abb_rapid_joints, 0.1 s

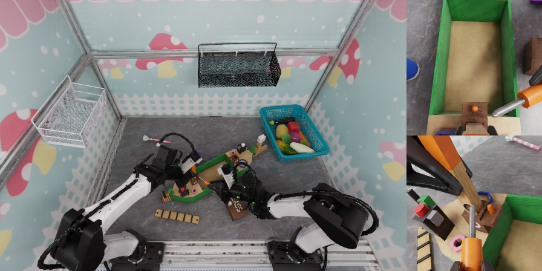R joints 46 88 23 47 -20 17, 230 15 123, 38 88 -29, 80 -47 -38, 15. L joints -27 73 48 -25 22 25, 269 94 152, 35 -61 -71, -86 -50 0, 15. Camera -118 47 886, 63 0 -78, 0 -100 0
T_ROB_R: MoveAbsJ [46.1,88.1,23.3,47.4,-19.6,17.3], vmax, fine, tool0;
T_ROB_R: g_MoveTo 14.9;
T_ROB_L: MoveAbsJ [-27.4,72.6,47.7,-25.1,22.1,24.8], vmax, fine, tool0;
T_ROB_L: g_MoveTo 15.5;

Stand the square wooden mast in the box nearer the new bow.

T_ROB_R: g_MoveTo 0.0;
T_ROB_L: MoveAbsJ [-27.5,73.5,45.7,-22.5,22.0,25.0], vmax, fine, tool0;
T_ROB_L: g_MoveTo 0.0;
